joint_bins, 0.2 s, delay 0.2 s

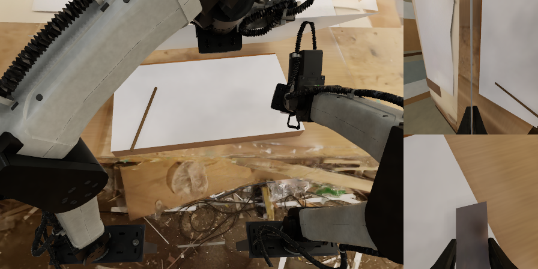R joints 0 84 43 -13 14 13, 355 -272 80, 57 -25 -78, -33 -94 6, 37. L joints -50 109 132 -82 -31 45, 336 -38 338, 68 -1 -73, -73 -7 -68, 3. Camera -26 -1 617, 46 -3 -89, -3 -100 2

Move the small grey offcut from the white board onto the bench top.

109 137 136 128 108 106 0 128 128 128 128 128 128 0
